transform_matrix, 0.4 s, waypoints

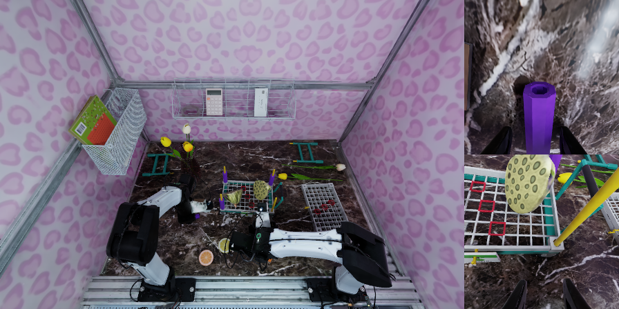R 215 -63 110, 77 -23 -59, -14 -97 20, 33. L 270 263 16, 1 0 -100, -97 -25 -1, 44. Camera -81 59 886, 63 1 -77, 0 -100 -1
right matrix: 0.622 -0.140 0.771 0.215 0.072 -0.970 -0.234 -0.063 0.780 0.201 -0.593 0.110; gripper: 0.033
left matrix: 0.245 -0.969 0.009 0.270 -0.969 -0.245 0.004 0.263 -0.002 -0.010 -1.000 0.016; gripper: 0.044

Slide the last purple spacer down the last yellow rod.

right matrix: 0.856 -0.025 0.517 0.189 0.153 -0.942 -0.299 -0.165 0.495 0.335 -0.802 0.126; gripper: 0.030
left matrix: 0.243 -0.970 0.003 0.268 -0.970 -0.243 0.005 0.263 -0.005 -0.004 -1.000 0.015
